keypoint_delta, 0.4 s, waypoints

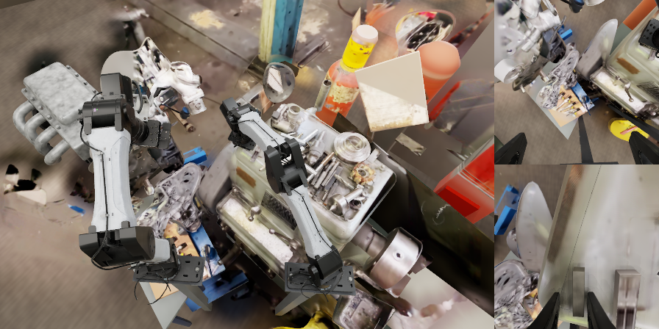R 13 924 651, 14 96 26, 88 -1 -47, 27. L -252 639 470, 4 90 44, 100 -1 -8, 95. Camera 952, 1 85 52, 100 -1 0

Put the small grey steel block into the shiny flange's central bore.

R503506501505500496498499501
